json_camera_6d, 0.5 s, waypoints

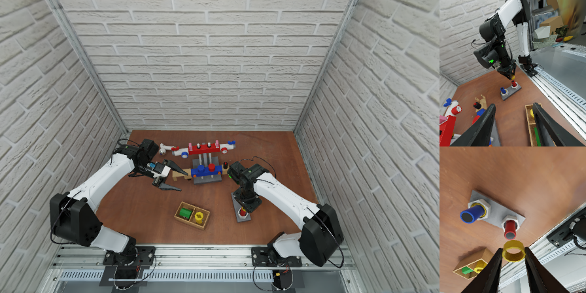R 112 257 785, 1 66 75, 63 57 -52, 33. L -146 131 691, 93 36 1, -33 87 -37, 56. Camera 889, 0 -64 -77
{"right": {"position": [0.112, 0.257, 0.785], "rotation": [0.774, -0.481, 0.412, 0.633, 0.574, -0.520], "gripper": 0.033}, "left": {"position": [-0.146, 0.131, 0.691], "rotation": [0.141, -0.341, -0.929, -0.328, 0.870, -0.369], "gripper": 0.056}}

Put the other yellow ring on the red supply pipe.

{"right": {"position": [0.109, 0.266, 0.802], "rotation": [0.766, -0.489, 0.417, 0.643, 0.585, -0.494], "gripper": 0.000}, "left": {"position": [-0.146, 0.131, 0.691], "rotation": [0.140, -0.341, -0.929, -0.328, 0.870, -0.369], "gripper": 0.057}}
